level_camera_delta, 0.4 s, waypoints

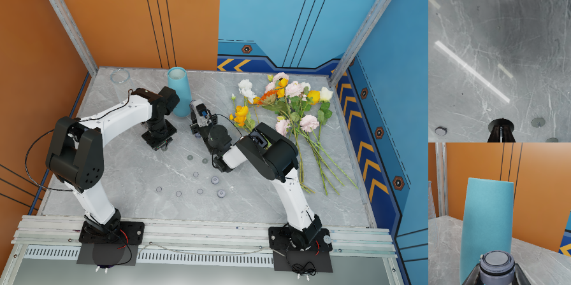R -56 697 567, -44 -15 88, 90 -12 43, 25. L -165 761 433, 0 100 -1, 73 0 69, 3. Camera 837, 2 86 51, 100 -2 0

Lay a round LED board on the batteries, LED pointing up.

R489503493500499500475 L500417496501499499497
